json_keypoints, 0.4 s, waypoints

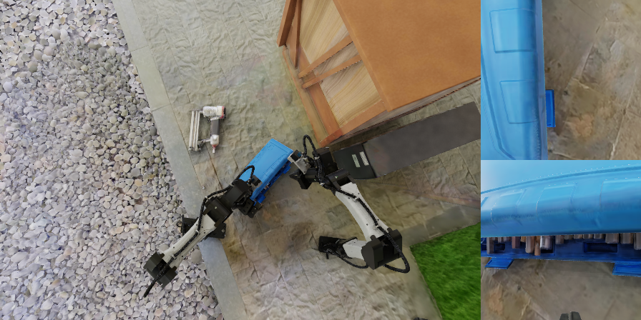R 275 -39 132, -4 62 -79, 74 -51 -44, 0. L 158 110 140, 15 -60 -79, -54 -72 44, 91. Camera 164 163 1192, 14 2 -99, 13 -99 0
{"right": {"points": [279.2, -113.2, 226.1, 267.3, -34.2, 136.0, 282.2, -44.4, 127.3]}, "left": {"points": [140.6, 181.5, 235.0, 128.3, 70.3, 164.7, 187.7, 149.8, 115.7]}}

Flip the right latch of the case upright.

{"right": {"points": [278.7, -116.2, 220.5, 269.2, -41.3, 126.7, 283.9, -52.3, 118.6]}, "left": {"points": [145.6, 187.3, 201.9, 152.0, 92.4, 122.2, 182.1, 139.6, 93.3]}}
